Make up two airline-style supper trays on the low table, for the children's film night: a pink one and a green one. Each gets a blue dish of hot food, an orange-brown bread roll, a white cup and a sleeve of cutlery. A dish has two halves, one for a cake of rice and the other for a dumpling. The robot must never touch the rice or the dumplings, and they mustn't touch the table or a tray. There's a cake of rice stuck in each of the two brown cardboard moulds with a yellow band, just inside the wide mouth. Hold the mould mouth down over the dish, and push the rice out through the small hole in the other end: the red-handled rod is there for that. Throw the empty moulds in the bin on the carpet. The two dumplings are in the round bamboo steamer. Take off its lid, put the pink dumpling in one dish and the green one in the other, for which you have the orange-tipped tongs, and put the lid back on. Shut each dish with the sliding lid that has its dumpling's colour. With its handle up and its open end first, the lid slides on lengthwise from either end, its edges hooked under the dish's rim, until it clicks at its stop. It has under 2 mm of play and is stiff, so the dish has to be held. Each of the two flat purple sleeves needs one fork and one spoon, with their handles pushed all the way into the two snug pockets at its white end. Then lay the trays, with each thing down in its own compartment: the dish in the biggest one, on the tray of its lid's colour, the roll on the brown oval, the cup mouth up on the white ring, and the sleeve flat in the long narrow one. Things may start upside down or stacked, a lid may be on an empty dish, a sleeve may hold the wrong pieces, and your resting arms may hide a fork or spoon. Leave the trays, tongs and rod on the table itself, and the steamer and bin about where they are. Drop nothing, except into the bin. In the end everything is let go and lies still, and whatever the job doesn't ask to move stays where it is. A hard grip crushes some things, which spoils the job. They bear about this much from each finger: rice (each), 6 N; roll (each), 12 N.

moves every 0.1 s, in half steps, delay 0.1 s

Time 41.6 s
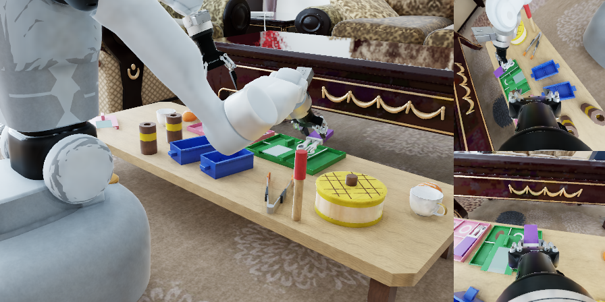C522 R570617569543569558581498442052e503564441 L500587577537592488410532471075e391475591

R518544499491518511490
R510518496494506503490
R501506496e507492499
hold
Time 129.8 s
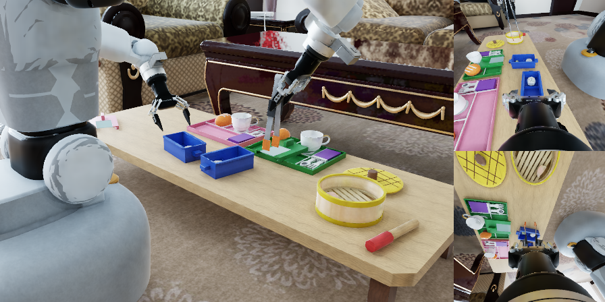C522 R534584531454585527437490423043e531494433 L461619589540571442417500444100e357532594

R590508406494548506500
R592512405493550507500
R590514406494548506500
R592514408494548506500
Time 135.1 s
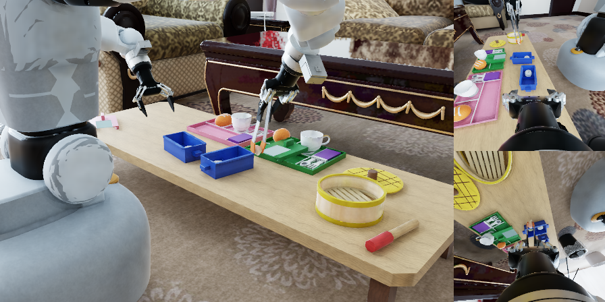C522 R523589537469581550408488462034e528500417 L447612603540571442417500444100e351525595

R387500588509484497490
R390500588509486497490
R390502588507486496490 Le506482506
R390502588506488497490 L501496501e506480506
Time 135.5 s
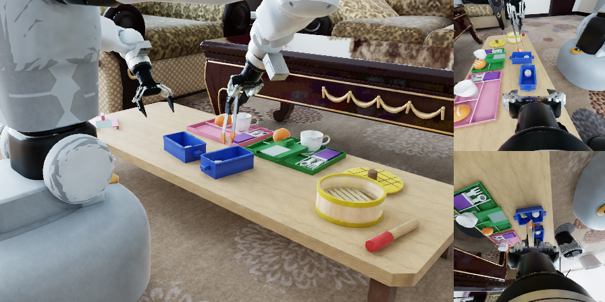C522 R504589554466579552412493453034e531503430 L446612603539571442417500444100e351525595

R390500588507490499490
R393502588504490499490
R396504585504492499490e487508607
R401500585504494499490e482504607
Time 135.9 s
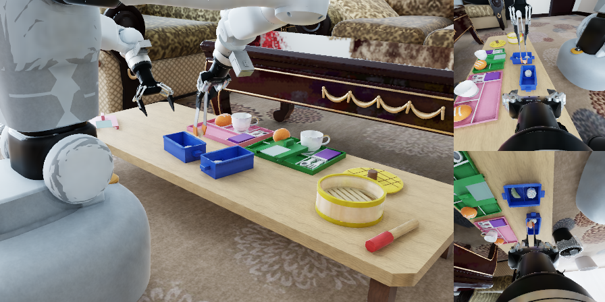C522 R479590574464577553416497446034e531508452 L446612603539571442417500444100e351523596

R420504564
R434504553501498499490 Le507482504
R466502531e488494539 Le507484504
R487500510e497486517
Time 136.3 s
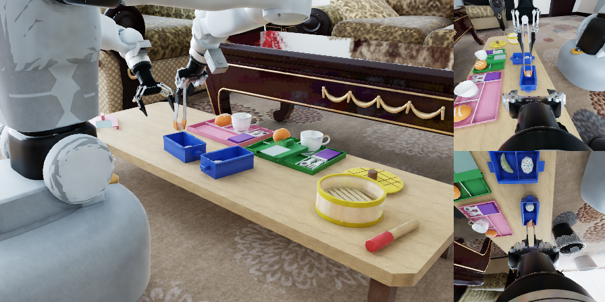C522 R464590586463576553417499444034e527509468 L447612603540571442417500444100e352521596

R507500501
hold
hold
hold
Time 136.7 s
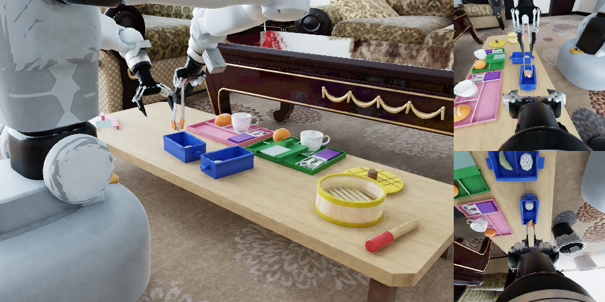C522 R464590587463577553417499444034e527508470 L446612603539571442417500444100e352521596

hold
hold
hold
R503522503
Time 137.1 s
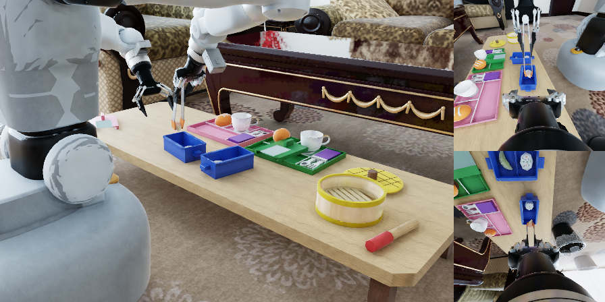C522 R464590587463576553417499444034e527508470 L446612603539571442417500444100e352521596

R504542504501498499490
R500552500
R497548500e493500518
R499528501e496488516
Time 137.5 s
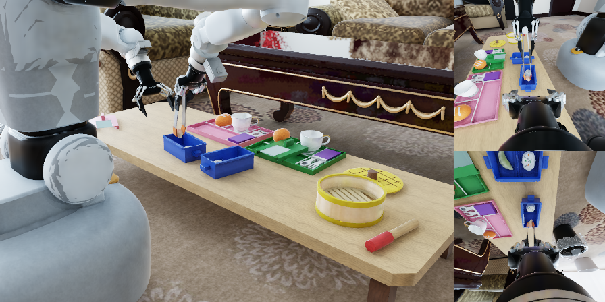C522 R464596588464576553417500444034e526510471 L446612603540571442417500444100e352521596

R504524499
R501522501
R499528499
R496518499
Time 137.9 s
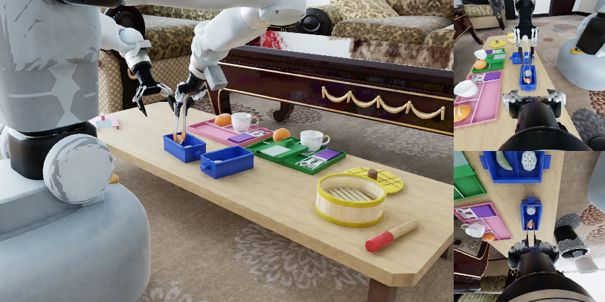C522 R464602588464576554417500444034e526510473 L446612603540571442417500444100e352521596

R497512500
R499514501e497494511
R497518500e496494513
R500516500
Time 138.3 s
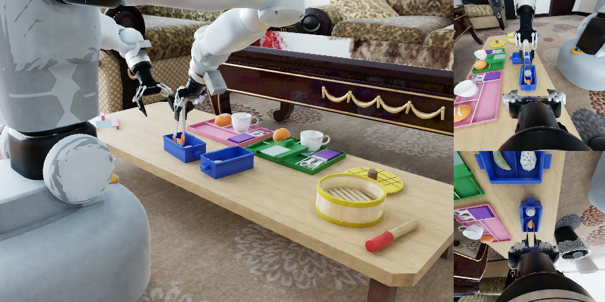C522 R464605588463576553417500444034e525510474 L446612603540571442417500444100e352521596

R499514501
R499514499
R499510499500498500514
R497504500500498500507
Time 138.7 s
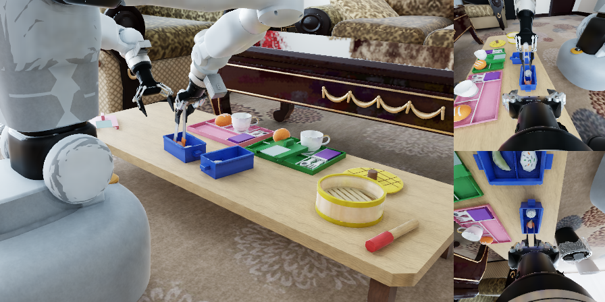C522 R464607588463576553418500443035e525511475 L446612603540571442417500444100e352521596

hold
R496502499
hold
hold
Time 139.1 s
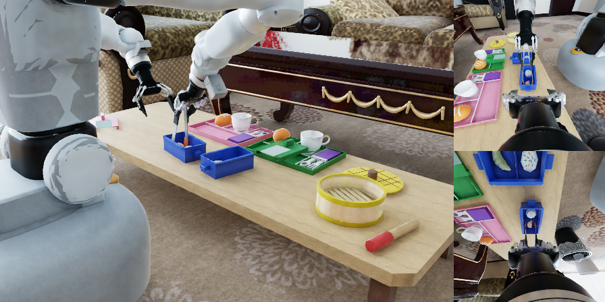C522 R464608588463576553418500443043e525510475 L446612603540571442417500444100e352521596

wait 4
R500472500
R500442500
R504422504
R503422506
R500436506499512504500
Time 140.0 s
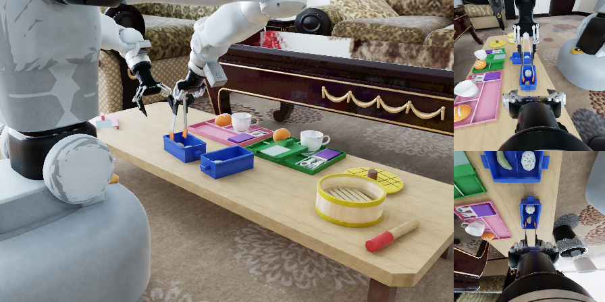C522 R464598588463576553418500443043e526506473 L446612603540571442417500444100e352521596

R497444508497524508500
R493458504494540517500e504496487
R491466503494554523500e504508484
R497472497494556525500
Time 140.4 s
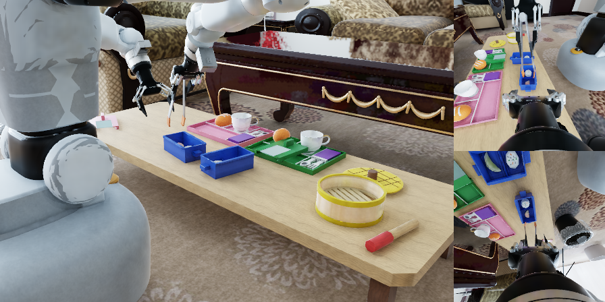C522 R463588589469575558407490464043e527505471 L446612603540571442417500444100e352521596

R497474491495554530500
R507476485497554531500
R510476479498554533500
R516482473500552534500
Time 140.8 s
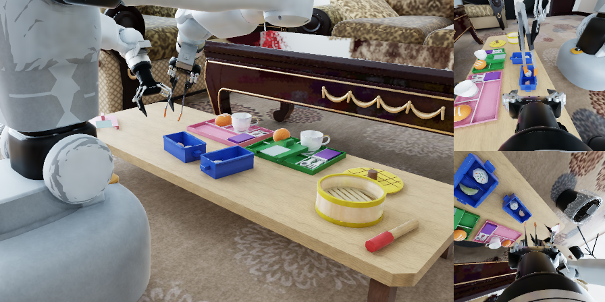C522 R465583587480572567405469505043e528511465 L446612603540571442417500444100e352521596

R519484468500552534500
R526490461500552537500
R526488458501550538500
R536496451501550538500
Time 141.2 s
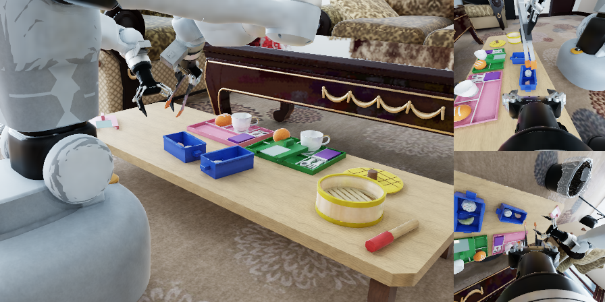C522 R470581581489568573426446539043e529519453 L446612603540571442417500444100e352521596

R539496451504550538500e491546419
R542504445502550540500e487546412
R542508443502548542500
R547510440504548541500
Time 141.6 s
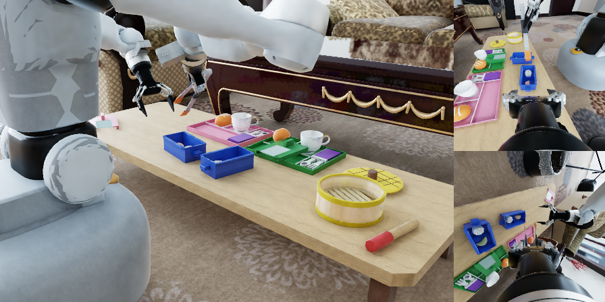C522 R478581570498565576463428559043e527526437 L446612603540571442417500444100e352521596

R552512438504548541500
R552518436505548542500
R559522434507548541500e463518396
R559530431508546543500e457514396
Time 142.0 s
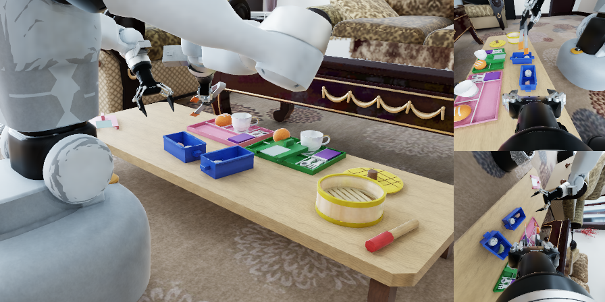C522 R489584558506562578509422561043e523529418 L446612603540571442417500444100e352521596

R559534431509546544500
R563540427508546543500
R564544429508546543500
R563550430509544544500
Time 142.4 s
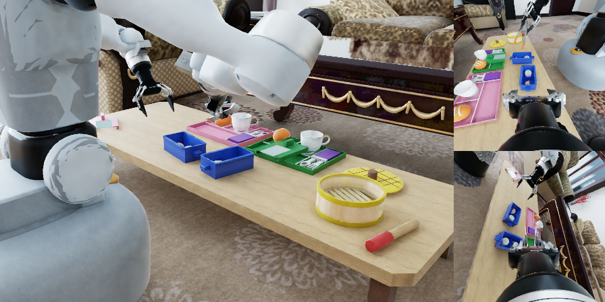C522 R500590545513559580553428545043e515529399 L446612603540571442417500444100e352521596

R564556431511542545500
R566562430514542545500
R567566431514542545500
R564576431514540545500
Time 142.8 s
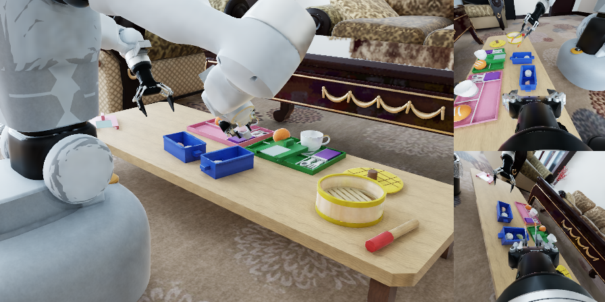C522 R512601532517556581585450517043e510523388 L446612603540571442417500444100e352521596

R566578436515538547500e476506476
R562584437515536547500e476520481
R559582443516534543500
R549574452514528537500
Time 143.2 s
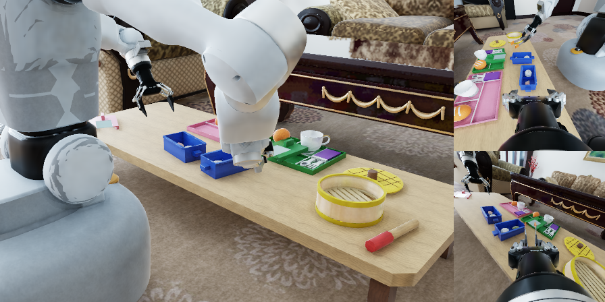C522 R523616520519552583598483488043e506525384 L446612603540571442417500444100e352521596

R541564462512522530500
R527532482507512513500
R514512492
R504496501
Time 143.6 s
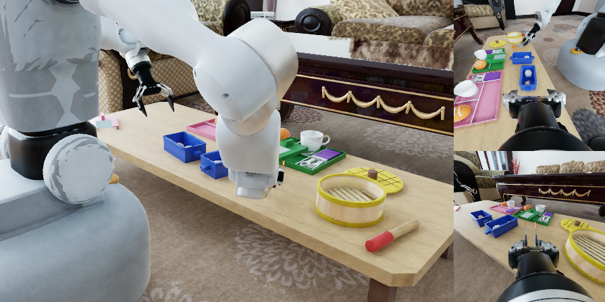C522 R529626514521551584597501475043e503529384 L446612603540571442417500444100e352521596

R504496501
R504496501
R501496501
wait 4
R503518500499500501500
R504538501
R503544500
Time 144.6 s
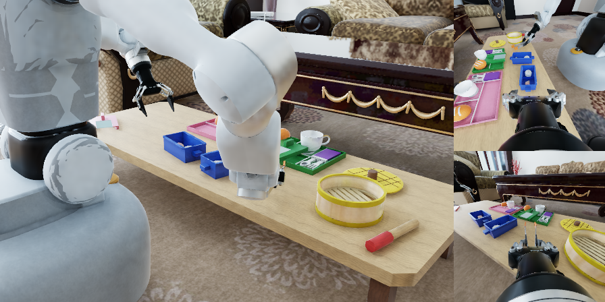C522 R529628514521550584597501475043e503531385 L446612603540571442417500444100e352521596

R500540497
R500526497
R499516499
R497508500499500501528
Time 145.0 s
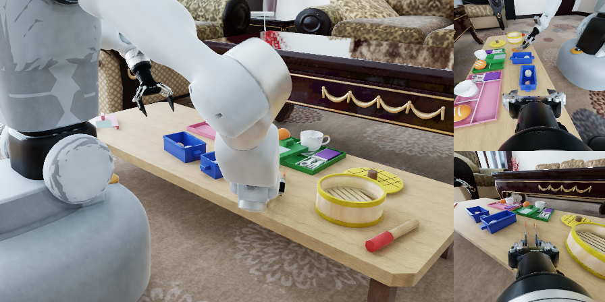C522 R530634514521551584597501475043e502535386 L446612603540571442417500444100e352521596

R496504501499500501528
R496502501499500501519
R497504500
R499504499
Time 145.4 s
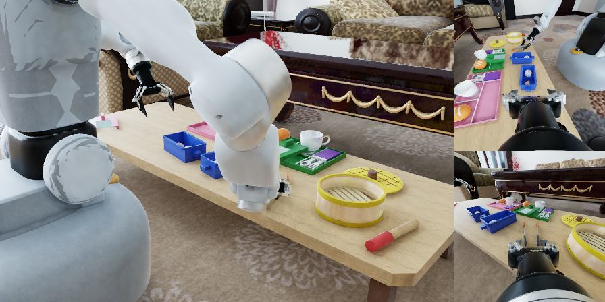C522 R530634514521551583597501475070e502536386 L446612603540571442417500444100e352521596

R497504497
R499504499
R499502499
hold
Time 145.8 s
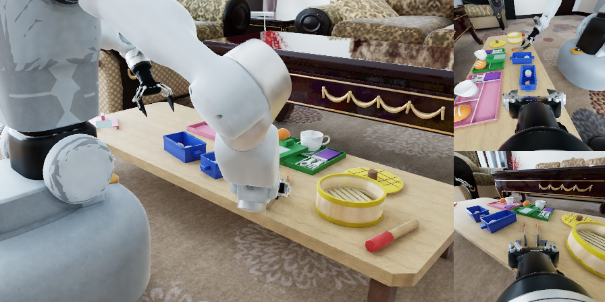C522 R530634514521551583597501475070e502535386 L446612603540571442417500444100e352521596

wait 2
R492482474
R486464449
R501444449499512501500
R515430461497524503500
R552426496497536503484
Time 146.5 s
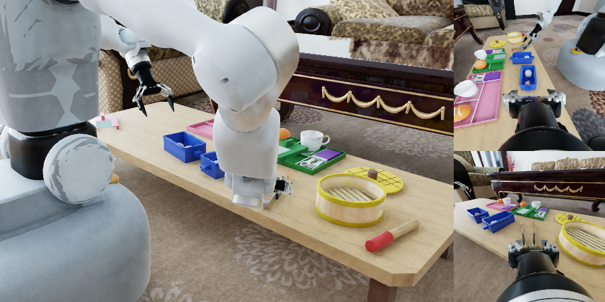C522 R530627505527553581595501468070e503525382 L446612603540571442417500444100e352521596

R587434521496546504484
R610442547499544504489
R614454557500540503500
R622470559500540500500e491602542
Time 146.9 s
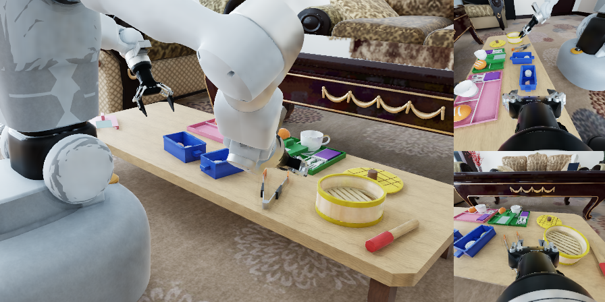C522 R545618507545558568582503443055e505522382 L446612603540571442417500444100e352521596

R625480559499538501500e491614562
R627492558497540503500
R631496557499542501500
R620512557499542501500
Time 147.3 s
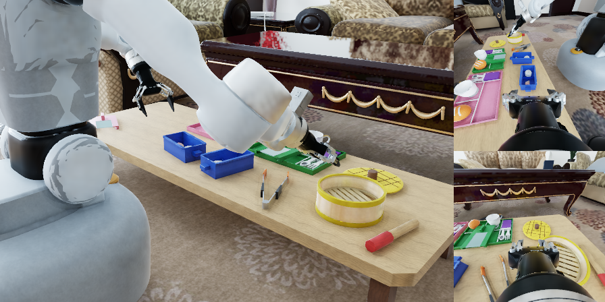C522 R570615518561561551563502422055e503544395 L446612603540571442417500444100e352521596

R615524549497544503500
R584532535496540504500
R562538521496538504500e487548616
R532526507497522503500e488528565
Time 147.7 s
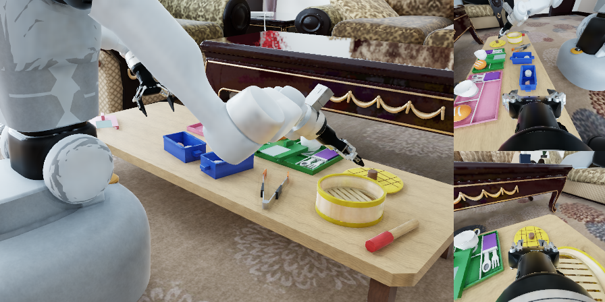C522 R592621528573563527534501406055e504560423 L446612603540571442417500444100e352521596

R511508500499506501500
R509498492
R506496497
R506496497
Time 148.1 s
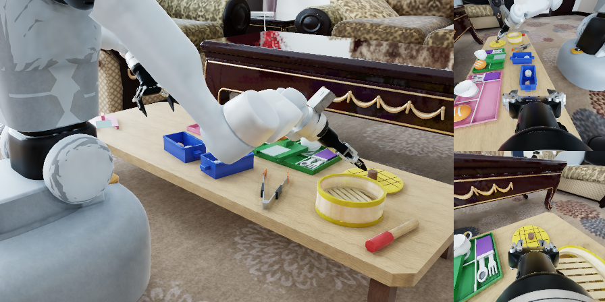C522 R594623529573564522528500404055e503563430 L446612603540571442417500444100e352521596

R506498497
R504498496
R503498497
hold
hold
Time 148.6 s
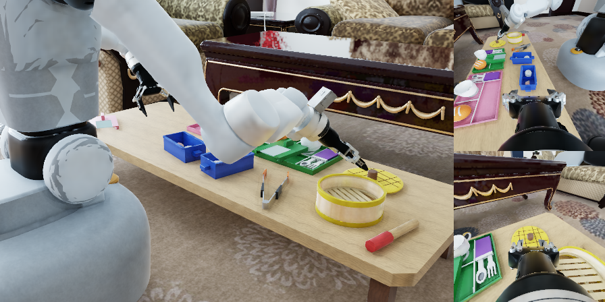C522 R594623529573564522528500404055e503563430 L446612603540571442417500444100e352521596

hold
R514514506
R528526509
R532532510
R531532509
